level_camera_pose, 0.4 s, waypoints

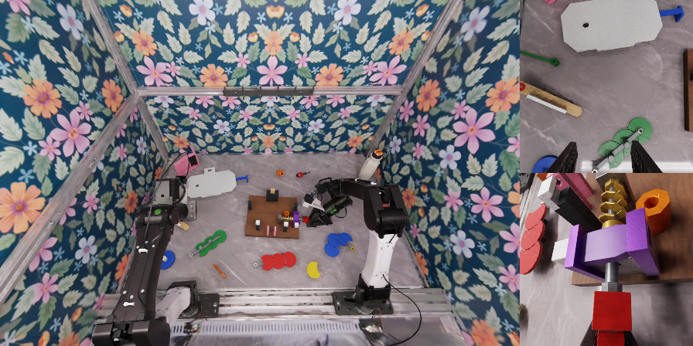R 214 847 415, -73 61 -30, 5 49 87, 15. L -258 671 386, -2 82 57, 100 0 2, 45. Camera 883, 0 77 64, 100 0 0
R554712354427561470505549587015 L436668346498582557600500502045

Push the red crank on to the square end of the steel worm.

R554712354427561470505549587039 L435668346498582557600500502045
